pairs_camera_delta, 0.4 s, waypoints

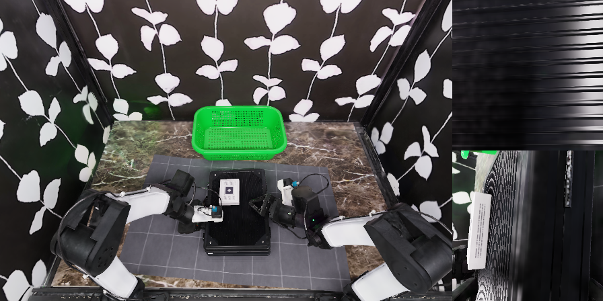R 115 191 872, -71 -5 70, 60 48 64, 91. L -75 251 880, 50 55 67, -6 80 -60, 10. Camera 860, 0 -63 -77

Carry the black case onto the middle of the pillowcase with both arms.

R: position x=+35 y=-14 z=-34 rotation rx=+0.0 ry=-5.3 rz=+0.5 grip=-1 | L: position x=-10 y=-3 z=+3 rotation rx=-1.1 ry=-8.9 rz=+3.0 grip=-10
